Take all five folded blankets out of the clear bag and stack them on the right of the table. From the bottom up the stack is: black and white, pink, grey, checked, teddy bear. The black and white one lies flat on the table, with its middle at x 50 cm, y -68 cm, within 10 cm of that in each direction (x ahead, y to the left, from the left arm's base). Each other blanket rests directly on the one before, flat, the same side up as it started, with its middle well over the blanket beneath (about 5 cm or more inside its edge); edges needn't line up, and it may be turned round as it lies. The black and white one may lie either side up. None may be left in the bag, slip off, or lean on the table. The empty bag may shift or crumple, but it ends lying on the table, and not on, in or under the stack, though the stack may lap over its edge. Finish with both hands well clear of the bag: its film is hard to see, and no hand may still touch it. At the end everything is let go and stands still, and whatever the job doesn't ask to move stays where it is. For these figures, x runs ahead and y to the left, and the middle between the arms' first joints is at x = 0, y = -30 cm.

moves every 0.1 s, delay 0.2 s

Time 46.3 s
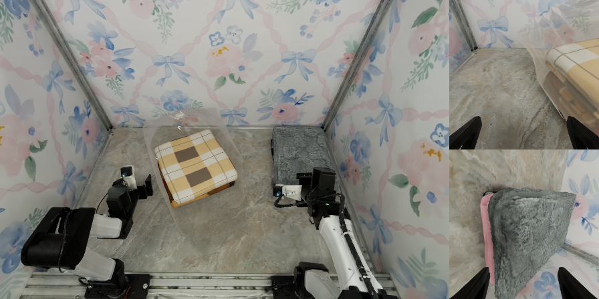C550 R565679362502567574498426567071 L406693380494529596600503505091

R494516484488500503500
R494517484488500503500
R495517484488500504500
R496516484489500503500
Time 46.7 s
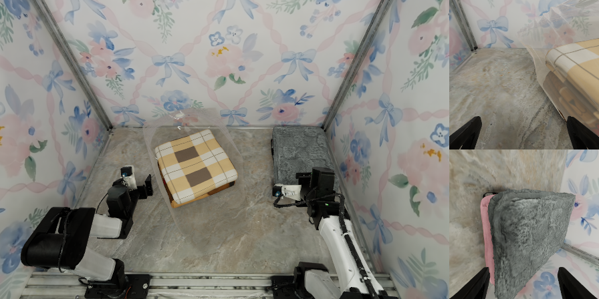C550 R564679362502567574498426567071 L406693380494529596600503505091

R496516486490499503500
R497514488491499502500
R497511491493499502500
R498507494496499501500
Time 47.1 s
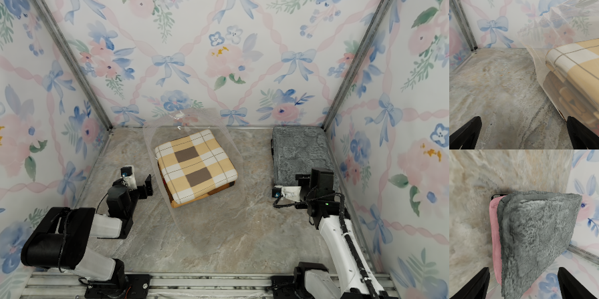C550 R564680360501571571500429571071 L406693380494529596600503505091

R498503497
hold
hold
hold
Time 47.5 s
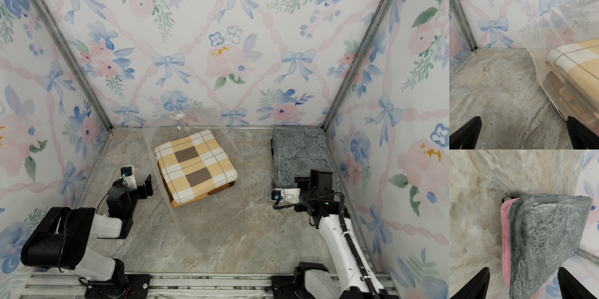C550 R563683358500574567500433574071 L406693380494529596600503505091

hold
R497500502
R489499506500498500500
R478498512500495500500
R465497518500493500500
R453495523500492499500
R441494525502492499500
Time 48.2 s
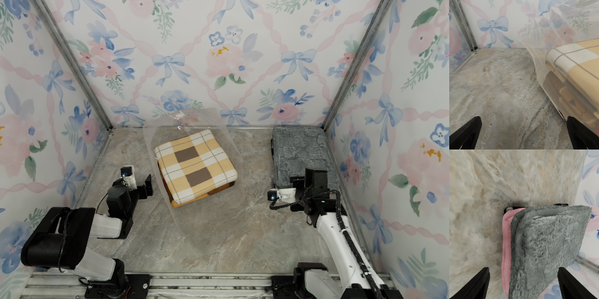C550 R557683359495576565496435575071 L406693380494529596600503505091

R431494524503492499500
R423495519504492499500
R416496512504492499500
R412497504505492500500
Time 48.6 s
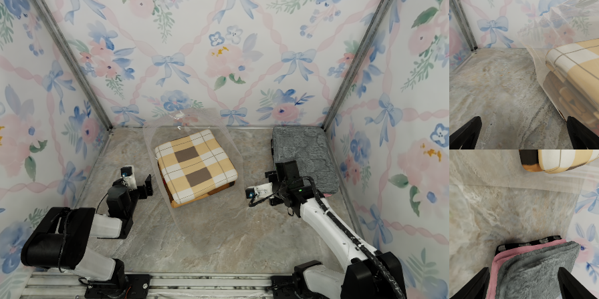C550 R534684364484577561483437575071 L406693380494529596600503505091

R412499495506493501500
R417501488506495501500
R425502483506496501500
R436501483506498502500
